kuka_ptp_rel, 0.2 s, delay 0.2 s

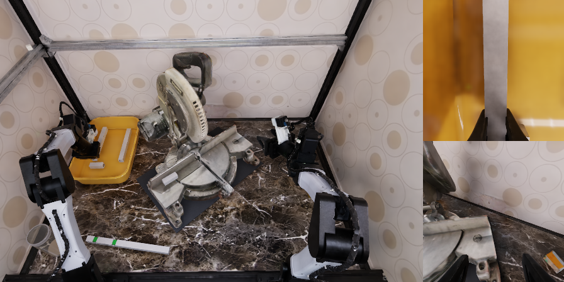R joints -8 89 51 19 -36 -12, 453 -273 215, 84 47 -26, 49 -87 -1, 61. L joints 18 134 110 -48 4 16, 503 452 38, 30 2 -95, 2 -100 -1, 20. Camera -129 -65 882, 64 0 -77, -1 -100 -1

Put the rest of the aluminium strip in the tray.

R: PTP_REL {A1 -0.01, A2 -0.12, A3 -0.07, A4 -0.02, A5 -0.02, A6 -0.01}
R: GRIP(62.1)
L: PTP_REL {A1 0.01, A2 0.08, A3 0.17, A4 0.02, A5 0.01, A6 -0.02}
L: GRIP(0.0)
